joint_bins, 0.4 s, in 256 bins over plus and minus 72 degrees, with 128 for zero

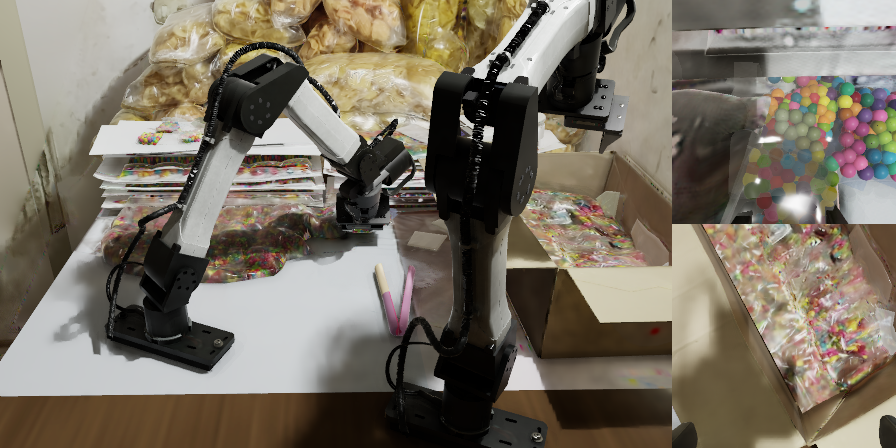R joints -13 76 98 -83 -5 -11, 275 -277 319, 48 -2 -88, -2 -100 2, 94. L joints -27 122 74 -17 -28 -44, 450 89 14, 55 25 -79, 40 -91 0, 33. Camera -629 -319 642, 81 35 -48, 40 -92 0

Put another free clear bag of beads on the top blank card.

128 128 128 128 128 128 255 124 110 123 108 125 125 72
